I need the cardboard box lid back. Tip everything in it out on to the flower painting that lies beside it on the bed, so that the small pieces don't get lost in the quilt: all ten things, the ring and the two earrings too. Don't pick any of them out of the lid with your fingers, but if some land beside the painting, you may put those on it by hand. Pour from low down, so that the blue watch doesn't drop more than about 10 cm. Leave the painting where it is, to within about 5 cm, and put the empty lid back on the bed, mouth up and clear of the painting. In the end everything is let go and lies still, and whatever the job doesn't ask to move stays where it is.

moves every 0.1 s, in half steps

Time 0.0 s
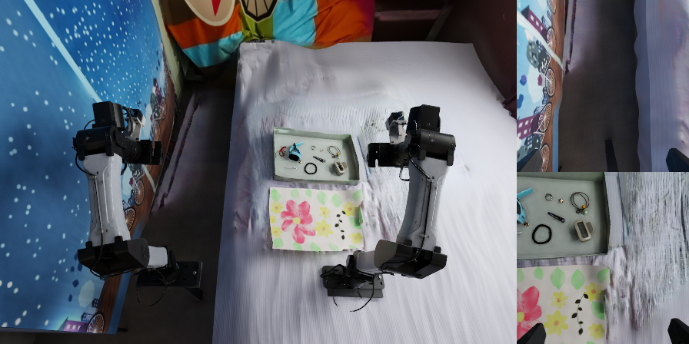C559 R601675369504588547600497496095 L421675370503588548600498497095

R500512508497510503460
R501524516493522507460
R498560534484552515460
R498588551476576519472
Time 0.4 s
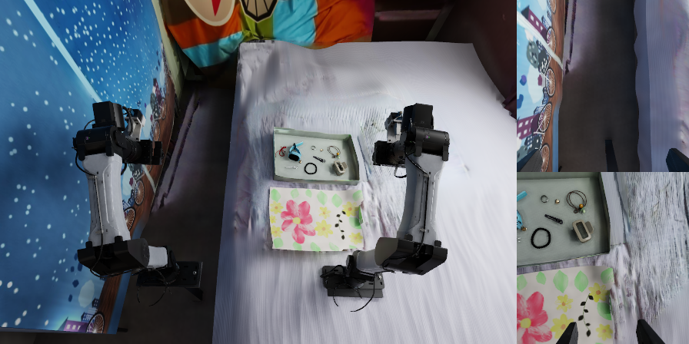C559 R600680372505591542599501484040 L421675370503588548600498497095

R493612558475602517482
R493618561480618510500
R489620550490628498500
R488616546501634489500
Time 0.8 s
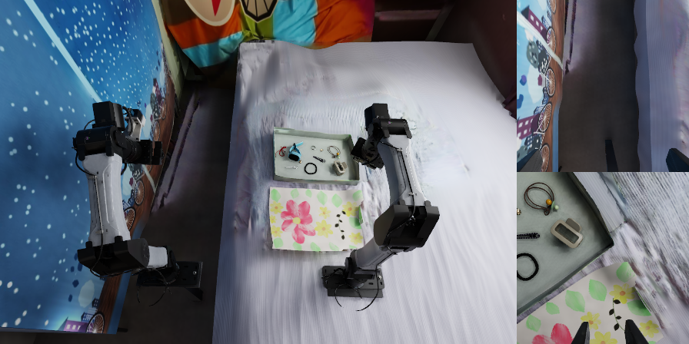C559 R595701381517596522579500439029 L421675370503588548600498497095

R484614536514636477500
R483612532524636470500
R483600523536624465500
R488586516543612461500
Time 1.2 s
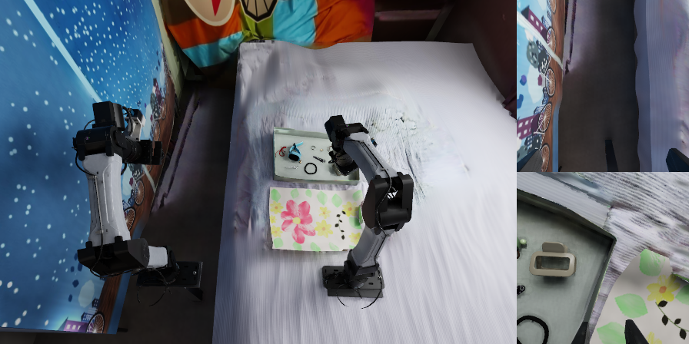C559 R587721386537592511533498406029 L421675370503588548600498497095

R498554510541586465500
R507532505535564470500
R517508501525542477500
R520498495514526482500
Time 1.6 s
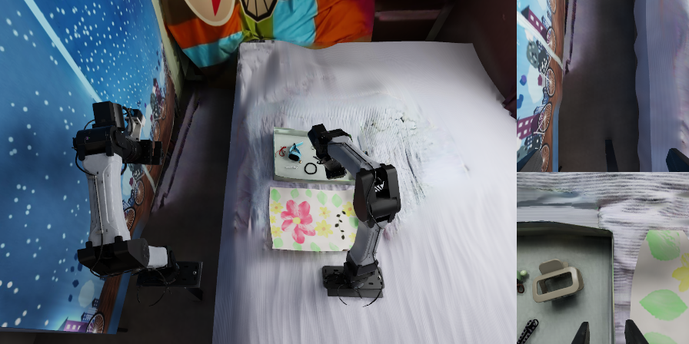C559 R585727388549586513504512401029 L421675370503588548600498497095

R520498492505514485500
R516500488498506486500
R513500488495504486500
R513502485494502487500
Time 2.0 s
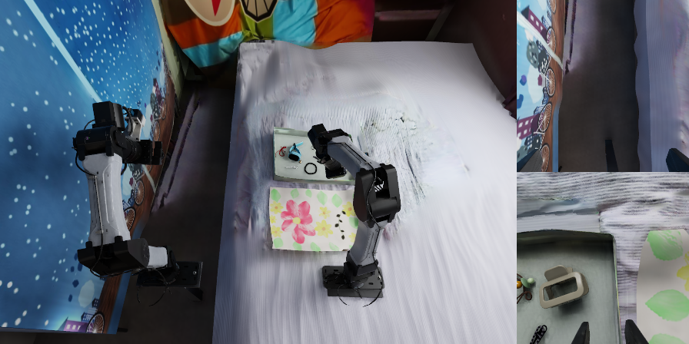C559 R585727388550585514499516401029 L421675370503588548600498497095

R513502485492500488500
R515500487492500488500
R513500485492500488500
R513500485492500488500
R513500485492500488500
R513500485492500488500
R513500485492500488500
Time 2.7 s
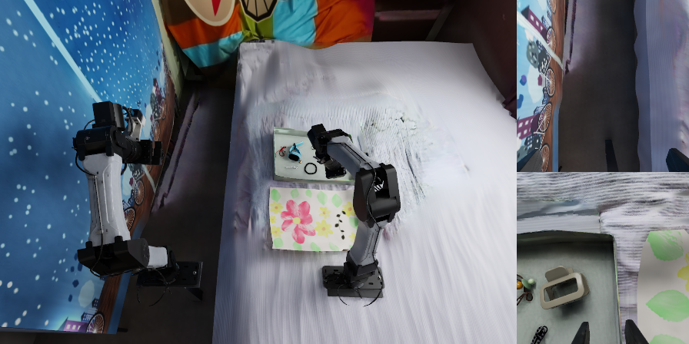C559 R585727388551585514499516401029 L421675370503588548600498497095

R513502485491500490500
R511502485492500491500
R508502488493500493500
R505500490496500496500
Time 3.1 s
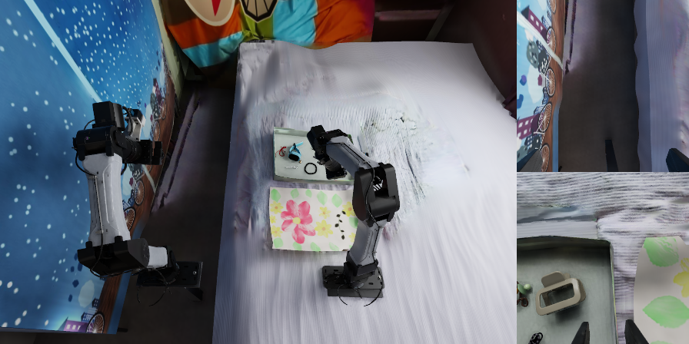C559 R586727388554583512499515401029 L421675370503588548600498497095

R503500492
R503500492
R503500492
R503500492
R503500492
R505500493
R503500494
R503500494
R500516497
R499532501500500500500
R496558504
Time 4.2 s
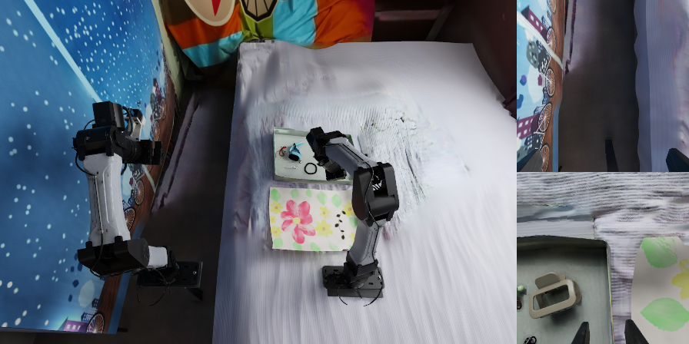C559 R587730387555583511500513401029 L421675370503588548600498497095

R493574507501500499500
R490578512
R489574515503500500500
R492556515
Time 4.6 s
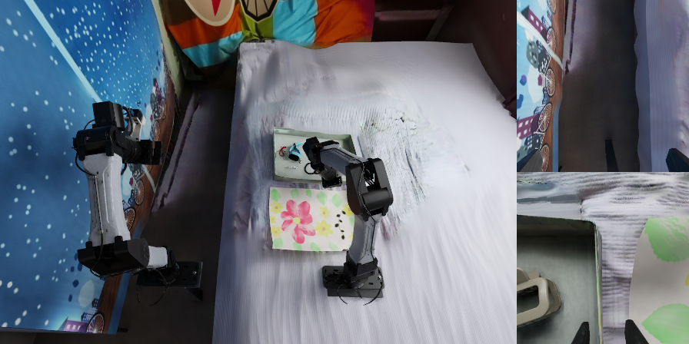C559 R586742386556583508500510401029 L421675370503588548600498497095

R494544514503500500500
R495528510
R497520506
R500510503500500500472
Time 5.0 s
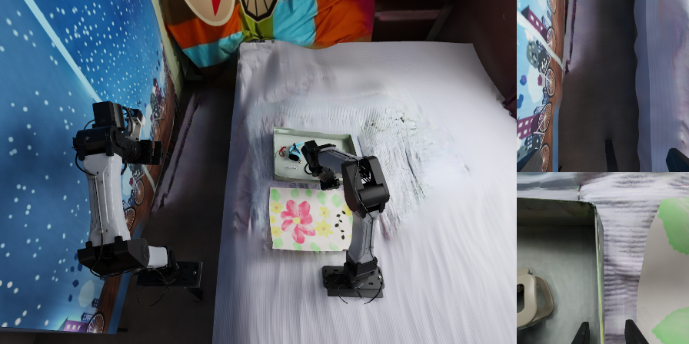C559 R585747387556582509500510401021 L421675370503588548600498497095

R500504503500500500472
R500504503500500500489
R500510494496500501495
R502510493
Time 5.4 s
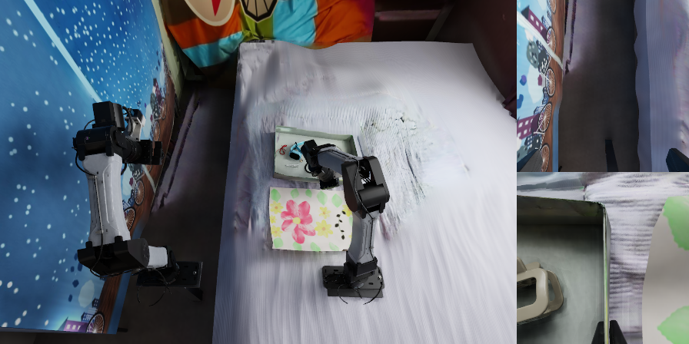C559 R585746388556582511500513401006 L421675370503588548600498497095

R503510494
R503490489493502498496
R505472485493502498496
R506442486493500498496
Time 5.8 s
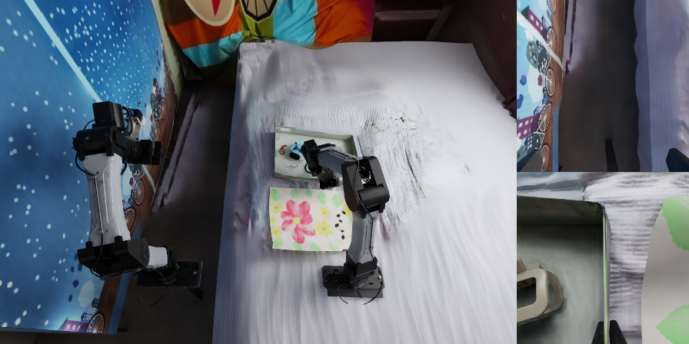C559 R585746388556582510500512401006 L421675370503588548600498497095

R508414490496500498496
R509384513497482497496
R510360537501466499496
R498352593514438498496
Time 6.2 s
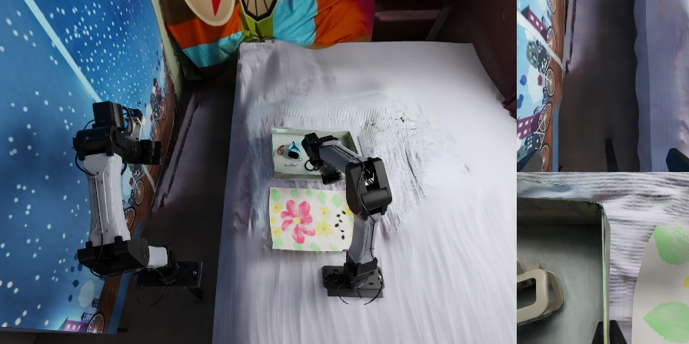C559 R585735389556582511510506401006 L421675370503588548600498497095

R491352641528418498496
R478374660530402500496
R467390666528392501496
R456414659522386504496
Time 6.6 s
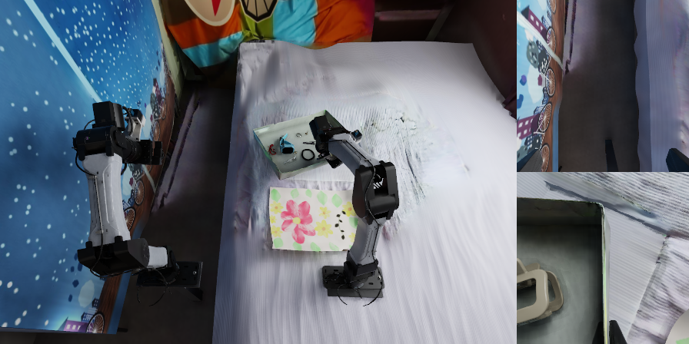C559 R585725406546582534551506414005 L421675370503588548600498497095

R445426656522382507496
R438428643525382507496
R434432630528380507496
R430440610528382507496
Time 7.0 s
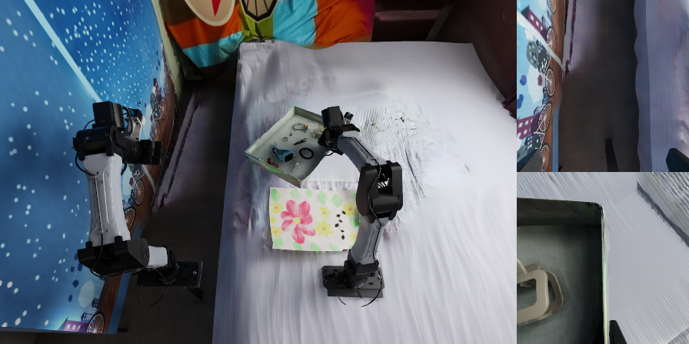C559 R581723420522583551587507451005 L421675370503588548600498497095

R428444593527380505496
R426440573528382504496
R424432556530382503496
R421422529531384501496
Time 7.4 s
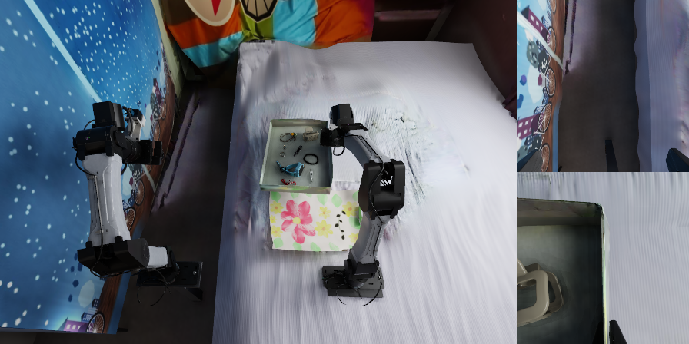C559 R575723426495584554600506500005 L421675370503588548600498497095

R419416506531384501496
R420410484530386497496
R422402465531388496496
R424384455537396490496
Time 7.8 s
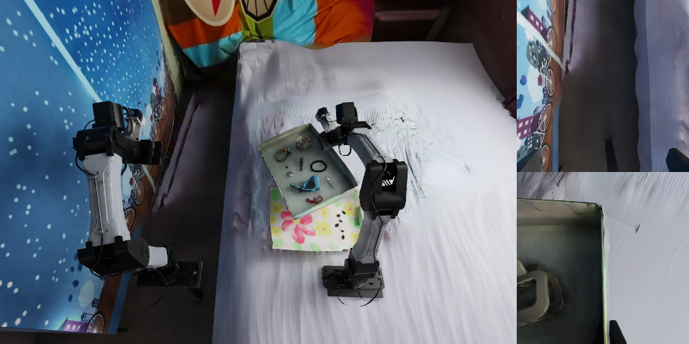C559 R567721422474584548588500548005 L421675370503588548600498497095

R423368448544400489496
R432362449547412489496
R436366447546422491496
R441384451541434492496
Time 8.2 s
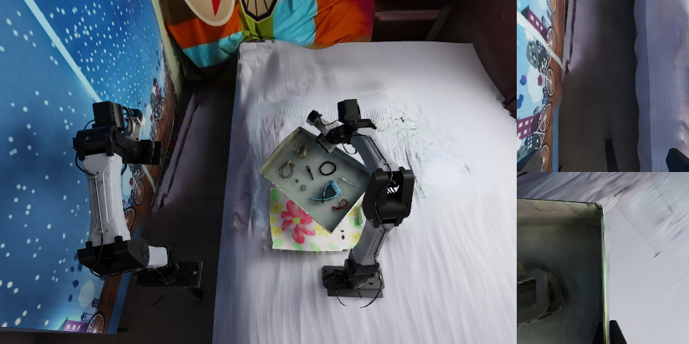C559 R561710415464581547563484576005 L421675370503588548600498497095

R448400452537442493496
R454408455536450495496
R457414456534454496496
R457414458536458497496
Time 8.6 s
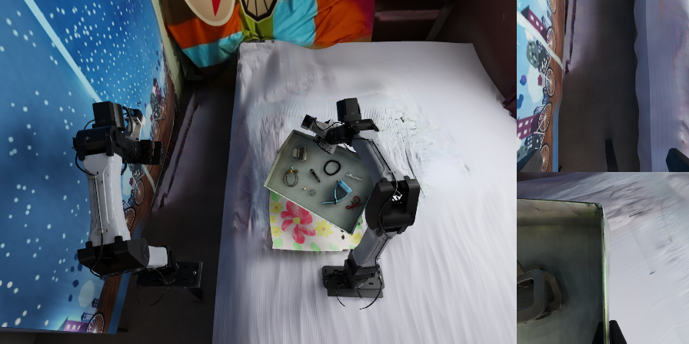C559 R557703409461579548544470585005 L421675370503588548600498497095

R457414461537460502496
R456410467540462502496
R455406471542462505496
R453398478548464505496
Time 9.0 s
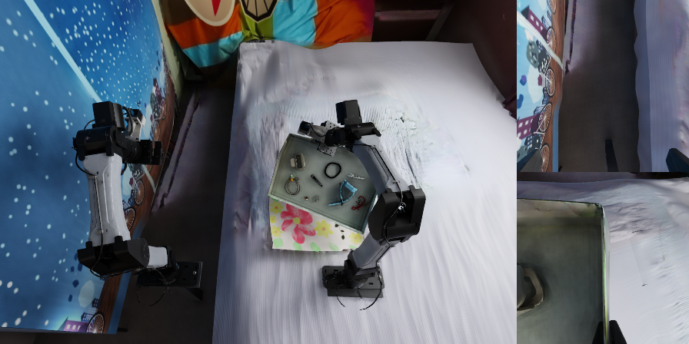C559 R553697404458576551529459586005 L421675370503588548600498497095

R451394479552464507496
R450392475553464508496
R450392472556464508496
R446390465559464508496
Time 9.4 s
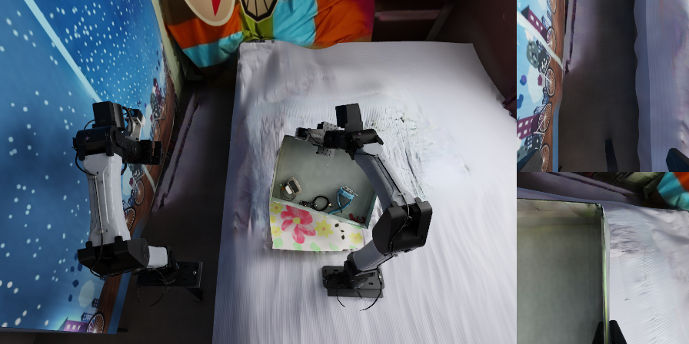C559 R549691400453568556517444581005 L421675370503588548600498497095

R445386461562464509496
R446388452563466510496
R447388448566466510496
R457404453555472512496
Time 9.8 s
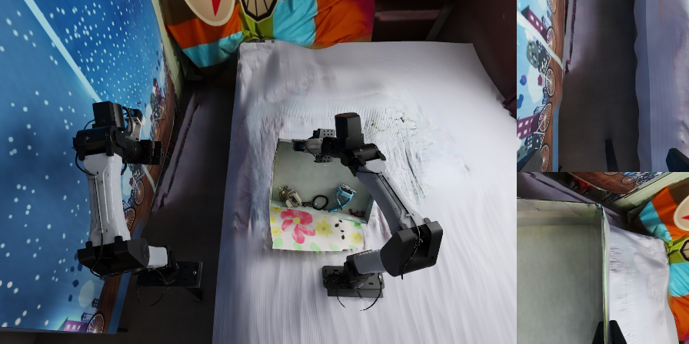C559 R543684392446557562507430571005 L421675370503588548600498497095

R464416463543476512496
R474424480535482512496
R478432490529486511496
R482434495526486511496
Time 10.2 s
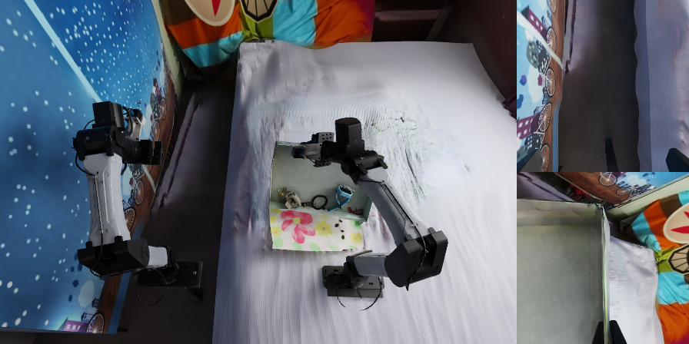C559 R541683389444553563504425567005 L421675370503588548600498497095

R482434495525488512496
R482434495525488512496
R482434495525488512496
R483434494525488512496
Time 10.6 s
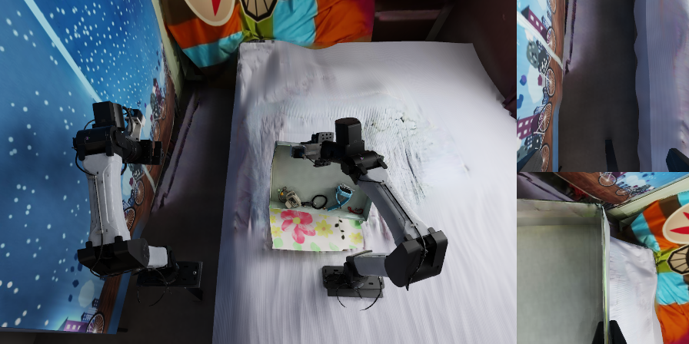C559 R541683389444553564504425566005 L421675370503588548600498497095

R483434494525488512496
R483434494525488512496
R483432494525488512496
R483432494525488512496
R483432494525488512496
R483432494525488512496
R483432494525488512496
R483432494525488512496
R485438495521490511496
